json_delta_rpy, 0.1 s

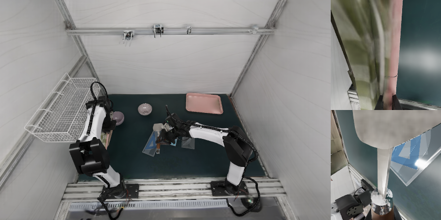R 238 93 115, -10 74 -67, 0 -67 -74, 18. L 282 395 173, -1 21 -98, 0 -98 -21, 9. Camera -136 63 877, 64 -2 -77, -2 -100 0

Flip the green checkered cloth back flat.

{"right": {"grip": 0.05}, "left": {"position": {"x": 0.2, "y": 2.0, "z": -5.5}, "rotation": {"roll": 0.7, "pitch": 0.0, "yaw": -0.1}, "grip": 0.02}}
